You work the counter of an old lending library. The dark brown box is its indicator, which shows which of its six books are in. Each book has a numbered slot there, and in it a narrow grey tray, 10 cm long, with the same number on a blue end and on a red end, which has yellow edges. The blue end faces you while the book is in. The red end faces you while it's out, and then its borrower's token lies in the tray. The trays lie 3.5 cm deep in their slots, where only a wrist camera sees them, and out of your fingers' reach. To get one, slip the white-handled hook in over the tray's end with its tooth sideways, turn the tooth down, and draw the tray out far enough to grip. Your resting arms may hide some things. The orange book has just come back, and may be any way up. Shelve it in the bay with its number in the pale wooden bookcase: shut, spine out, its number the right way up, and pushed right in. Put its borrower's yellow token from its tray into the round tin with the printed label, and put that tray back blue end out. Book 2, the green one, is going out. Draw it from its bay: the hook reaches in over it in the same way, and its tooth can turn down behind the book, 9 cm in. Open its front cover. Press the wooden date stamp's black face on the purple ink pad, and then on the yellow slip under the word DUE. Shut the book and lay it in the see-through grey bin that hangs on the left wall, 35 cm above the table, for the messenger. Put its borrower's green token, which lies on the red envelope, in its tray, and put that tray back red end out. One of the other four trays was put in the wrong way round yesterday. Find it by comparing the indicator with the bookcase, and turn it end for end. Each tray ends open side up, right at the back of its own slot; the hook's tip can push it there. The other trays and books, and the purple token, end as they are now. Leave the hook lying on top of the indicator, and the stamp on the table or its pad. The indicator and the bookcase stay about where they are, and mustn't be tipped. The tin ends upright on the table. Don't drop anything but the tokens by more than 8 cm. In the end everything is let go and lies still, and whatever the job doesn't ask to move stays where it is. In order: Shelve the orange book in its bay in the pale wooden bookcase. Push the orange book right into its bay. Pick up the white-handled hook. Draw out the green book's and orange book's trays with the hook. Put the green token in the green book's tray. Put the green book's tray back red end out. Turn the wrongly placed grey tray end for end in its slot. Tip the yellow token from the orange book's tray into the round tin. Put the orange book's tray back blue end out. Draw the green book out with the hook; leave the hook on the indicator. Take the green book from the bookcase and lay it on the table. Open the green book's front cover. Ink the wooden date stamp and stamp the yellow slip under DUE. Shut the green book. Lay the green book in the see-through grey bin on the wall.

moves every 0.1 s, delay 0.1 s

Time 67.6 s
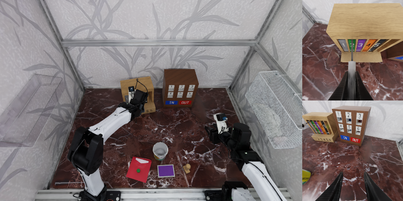C549 R575676361469546583594501535049 L473679397484569570598500522016

L500499513
L500498514
L501498514
L501499514
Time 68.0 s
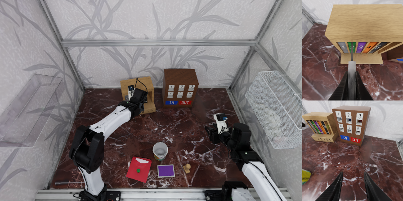C549 R575676361469546583594501535049 L472679400484569570598500522016

L501499512
L501499512
L501499513
L500499514
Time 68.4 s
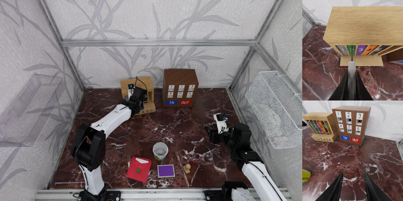C549 R575676361469546583594501535049 L472679402484569570598500522016

L500500514
L500500512
L501499510
L502499507
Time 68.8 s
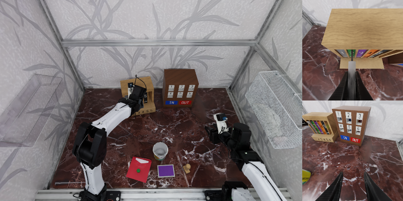C549 R575676361469546583594501535049 L471679405484569570598500522016

L502499506
L502499506
L502499506
L502499506
L502499506
L502499505
L501500504
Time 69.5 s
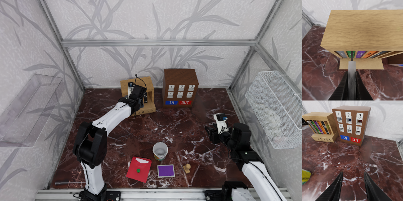C549 R575676361469546583594501535049 L471679406484569570598500522016

L501500503
L501500503
L501500503
L501500503
L501500503
L500500503
L500500502
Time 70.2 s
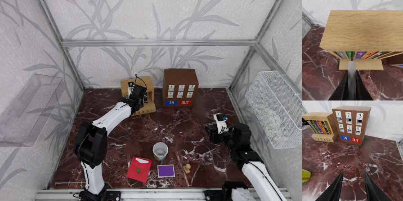C549 R575676361469546583594501535049 L471679406485569571598500522016

L500499502
L500498501
hold
L500499501501500497490
L501499501502500495490
L501500501503500489490
